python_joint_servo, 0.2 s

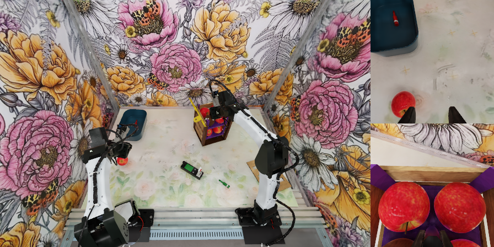R joints 20 115 108 -39 1 2, 513 -112 207, 65 23 -72, 32 -95 0, 16. L joints 22 61 58 -51 23 29, 278 346 203, 64 -18 -75, -26 -97 1, 36. Camera -138 63 879, 64 -1 -77, 0 -100 1
right.servo_j([0.355, 2.001, 1.880, -0.685, 0.013, 0.030])
right.gripper.move(0.016)
left.servo_j([0.377, 1.068, 1.008, -0.892, 0.407, 0.506])
left.gripper.move(0.036)

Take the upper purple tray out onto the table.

right.servo_j([0.360, 1.873, 1.695, -0.626, 0.022, 0.040])
right.gripper.move(0.009)
